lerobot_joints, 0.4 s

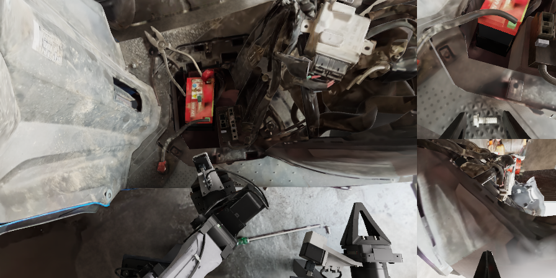R joints 13 6 18 -23 8 -84, 221 -174 215, 97 10 -20, 21 -7 98, 0. L joints -42 84 31 -17 -37 -63, 262 119 27, 60 28 -75, 44 -90 1, 43. Camera 229 69 785, 17 8 -98, 11 -99 -6
{"right_j1.pos": 13.4, "right_j2.pos": 6.3, "right_j3.pos": 18.5, "right_j4.pos": -23.2, "right_j5.pos": 7.5, "right_j6.pos": -83.6, "right_grip.pos": 0, "left_j1.pos": -42.2, "left_j2.pos": 84.4, "left_j3.pos": 31.1, "left_j4.pos": -17.4, "left_j5.pos": -37.0, "left_j6.pos": -62.8, "left_grip.pos": 47}

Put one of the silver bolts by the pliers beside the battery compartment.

{"right_j1.pos": 13.4, "right_j2.pos": 6.3, "right_j3.pos": 18.5, "right_j4.pos": -23.2, "right_j5.pos": 7.5, "right_j6.pos": -83.6, "right_grip.pos": 0, "left_j1.pos": -42.4, "left_j2.pos": 84.6, "left_j3.pos": 30.8, "left_j4.pos": -17.2, "left_j5.pos": -37.7, "left_j6.pos": -62.9, "left_grip.pos": 95}
